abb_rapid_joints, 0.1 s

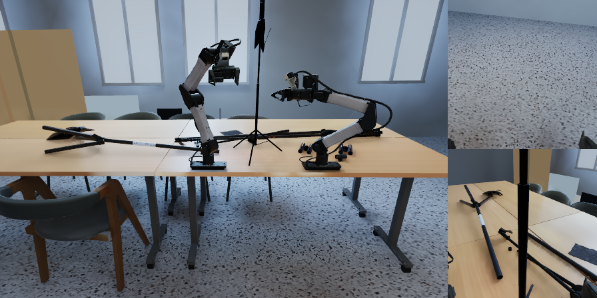R joints 60 37 49 -15 0 0, 136 -69 388, 50 87 -4, 87 -50 1, 91. L joints -123 68 117 -84 42 24, -203 202 482, -89 -16 -43, -18 98 0, 91. Camera -1335 174 594, 94 3 -34, 3 -100 -1
T_ROB_R: MoveAbsJ [59.6,36.7,49.1,-14.9,0.0,-0.1], vmax, fine, tool0;
T_ROB_R: g_MoveTo 91.0;
T_ROB_L: MoveAbsJ [-123.0,67.8,117.1,-84.3,41.7,24.3], vmax, fine, tool0;
T_ROB_L: g_MoveTo 91.2;

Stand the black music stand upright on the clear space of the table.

T_ROB_R: MoveAbsJ [59.5,36.8,49.8,-16.6,-0.7,-0.1], vmax, fine, tool0;
T_ROB_R: g_MoveTo 91.8;
T_ROB_L: g_MoveTo 91.6;
